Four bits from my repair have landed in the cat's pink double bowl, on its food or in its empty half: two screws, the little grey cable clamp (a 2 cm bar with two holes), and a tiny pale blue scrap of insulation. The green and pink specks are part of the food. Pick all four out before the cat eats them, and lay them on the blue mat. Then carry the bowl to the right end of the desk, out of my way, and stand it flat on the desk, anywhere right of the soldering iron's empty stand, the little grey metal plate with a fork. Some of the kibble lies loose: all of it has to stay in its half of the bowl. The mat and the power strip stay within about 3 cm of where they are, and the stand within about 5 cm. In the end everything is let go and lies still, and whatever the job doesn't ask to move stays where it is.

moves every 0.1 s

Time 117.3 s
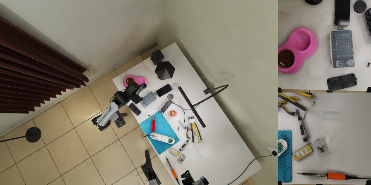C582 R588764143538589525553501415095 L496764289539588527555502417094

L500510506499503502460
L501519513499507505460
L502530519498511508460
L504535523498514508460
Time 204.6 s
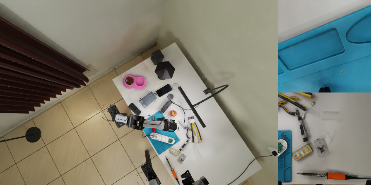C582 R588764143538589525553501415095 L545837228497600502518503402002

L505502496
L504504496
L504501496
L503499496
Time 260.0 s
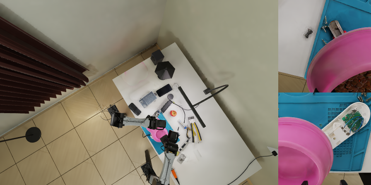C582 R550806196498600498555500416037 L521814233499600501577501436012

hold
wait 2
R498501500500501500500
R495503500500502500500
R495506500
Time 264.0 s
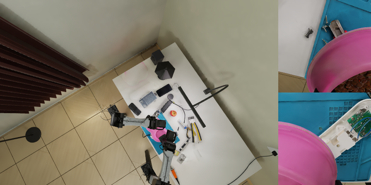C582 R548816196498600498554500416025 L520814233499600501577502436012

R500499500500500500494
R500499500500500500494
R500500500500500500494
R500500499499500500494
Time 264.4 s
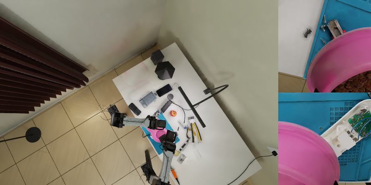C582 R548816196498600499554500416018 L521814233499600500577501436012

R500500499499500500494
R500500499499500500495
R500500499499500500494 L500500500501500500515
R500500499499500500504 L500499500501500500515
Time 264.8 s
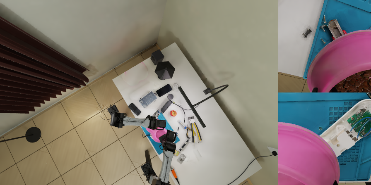C582 R548816195498600498554499416018 L521814233499600500577500436021

L500493501501500501510
R501500504 L500489501
R501500506 L500478502
R501500506 L499470503
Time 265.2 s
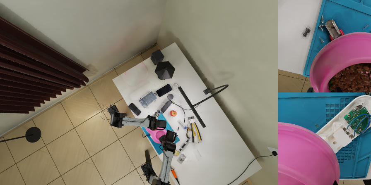C582 R548816195498600496554498416018 L522810233501600500577499436026

R505500501502502500500 L493470513501496502500
R508501496502504500500 L486473523502491504500
R515501486502508500500 L479482535502486505500
R520501477501511500500 L479487541501483504500
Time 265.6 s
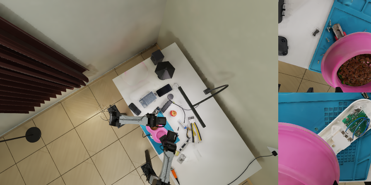C582 R551817194499600497551498414018 L520802239501600500582499443026

R525499468501513500500 L479492542501482503500
R527496466502514500500 L479495542501482504500
R527496465502514499500 L477499540501483505500
R527497465502513499500 L478500540500483505500
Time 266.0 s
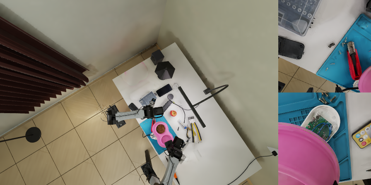C582 R560816183498600498537499407018 L515798253502600500592498460026

R526499465502511500500 L478500540500483505500
R526500464501511500500 L478499540500483504500
R526500464501510500500 L479499536500484504500
R525500465501510499500 L481498533500486504500
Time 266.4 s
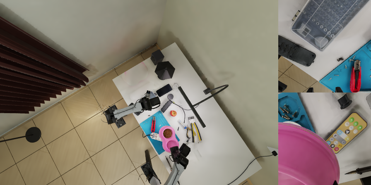C582 R569815172498600498522499402018 L510797267501600500598499479026

R524500465501509499500 L484499526500489504500
R524500464501510499500 L488498521500491503500
R524500464501510499500 L493498513500495502500
R524500464501510500500 L496498508500498502500
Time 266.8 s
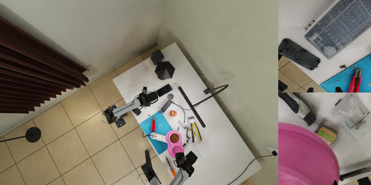C582 R578815161498600499508499400018 L507797272500600500599500489026

R523500464501510500500 L498499504
R523500464501511500500 L498499503
R523500465501511499500 L498500503
R524500466501512499500 L498500503
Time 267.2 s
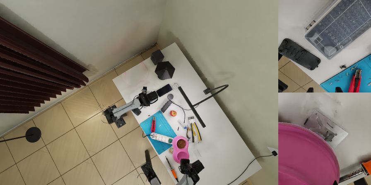C582 R586815149498600499492499400018 L506797273500600500599500489026

R525500466501513499500 L499500502
R527500467501514499500 L499502502
R528501467501515499500 L499503501
R527503467501516500500 L499503501
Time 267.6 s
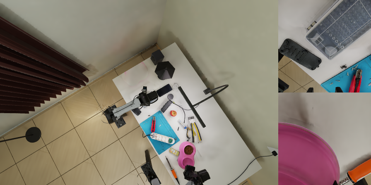C582 R595814138500600500475500403018 L506797273499600500599501489026

R526504466501518501500 L500502501
R527504466501520501500
R526504466500521501500
R524504466500522501500
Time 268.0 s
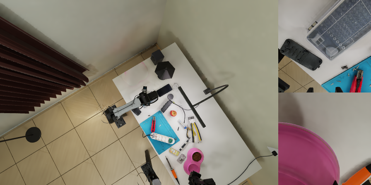C582 R604814126501600500456501410018 L506797273498600500599502489026

R524504466500521501500
R523504464501520501500
R522505464501519501500
R521506464501518502500
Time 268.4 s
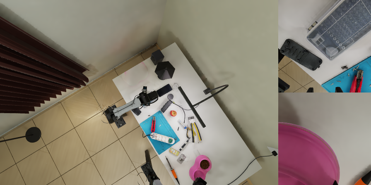C582 R613815115502600500438502421018 L506797273498600500599502489026

R521509465501518502500
R521512466501519502500
R516523472501516502500
R511531478501513502500
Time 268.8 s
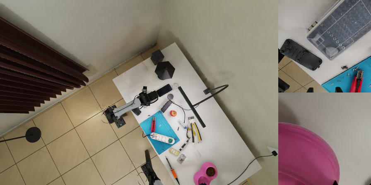C582 R619818104501600500426501433018 L506797273498600500599502489026

R506536488500508502500
R503536494500505501500
R500529497
R499526498
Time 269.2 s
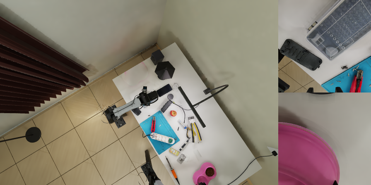C582 R620826103500600500423500436018 L506797273498600500599502489026

R500524498
R499521498
R498522498
R497521498
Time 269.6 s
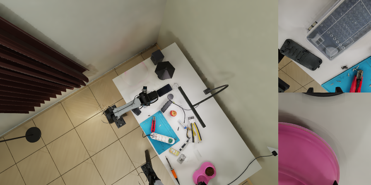C582 R621829103502600500423501436018 L506797273498600500599502489026

R497521498
R496520498
R496520498
R495520498
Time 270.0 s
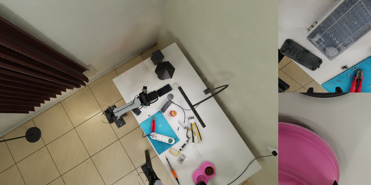C582 R621832103502600500423502436018 L506797273498600500599502489026

R495520498
R495518498
R495515498
R495513498
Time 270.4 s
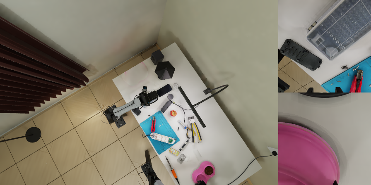C582 R621834103502600500423502436018 L506797273498600500599502489026

R494512498
R494512498
R494512498501501503500
R494510499
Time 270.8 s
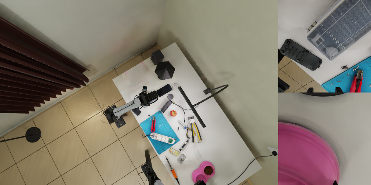C582 R621835103502600501423502437018 L506797273498600500599502489026

R496507498
R496506498
R496505498
R496505499
R496505499
R496505499
R496504499
R496504499
R497504499
R497504499
R497504499
R498504499
R497504499
R497504499
R497504499
R497504499
R497504499
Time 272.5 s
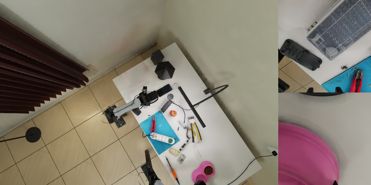C582 R621835103502600501422502437018 L506797273498600500599502489026

R497501499500500501521
R497499499500500501521
R498491499500500501513
R503480500
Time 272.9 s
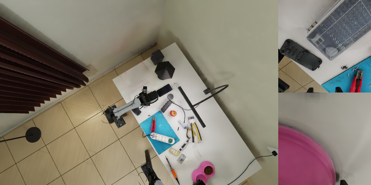C582 R619837102499600502422500437037 L506797273498600500599502489026

R503471501
R504462501
R506451501499499498500
R506444501
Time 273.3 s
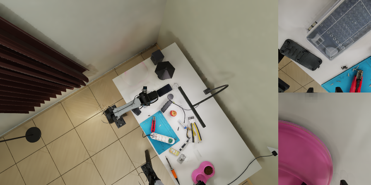C582 R619834102496600502422498438037 L506797273498600500599502489026

R504442501
R501444502500499498500
R498450503
R498453503
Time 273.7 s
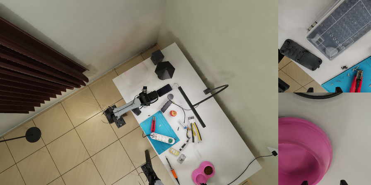C582 R621823101496600501422497437037 L506797273498600500599502489026

R497463503
R498469503
R500472503500499496500
R503473503500499495500
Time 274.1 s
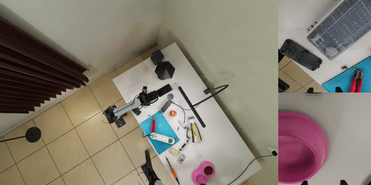C582 R619821102493600502422495437037 L506797273498600500599502489026

R505473502500499494500
R505474502500499494500
R504478502500499494500
R502482503500499495500
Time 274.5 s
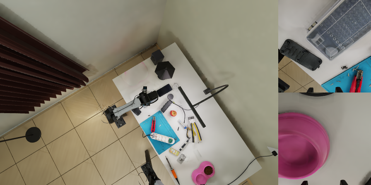C582 R620817101495600501422497437037 L506797273498600500599502489026

R501486503500500496500
R501492502
R502498501
R501502501
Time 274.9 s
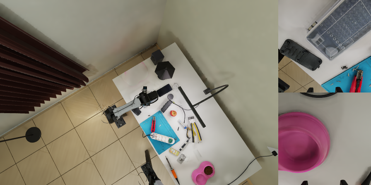C582 R620814101498600501422499437037 L506797273498600500599502489026

R501502501
R501502501
R501502501
R501502501
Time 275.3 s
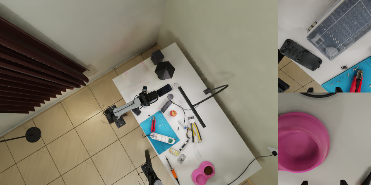C582 R620814101498600501422499438037 L506797273498600500599502489026

R501502501
R501502501
R501502501
R501502500
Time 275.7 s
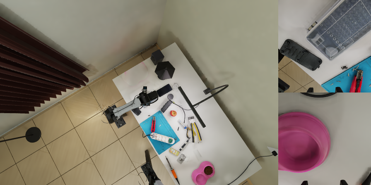C582 R620814102498600501422499438037 L506797273498600500599502489026

R501502500
hold
hold
hold
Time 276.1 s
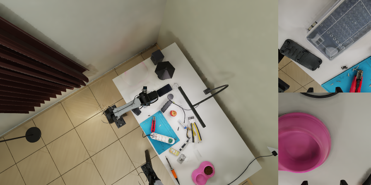C582 R621814102499600501422500438037 L506797273498600500599502489026

done
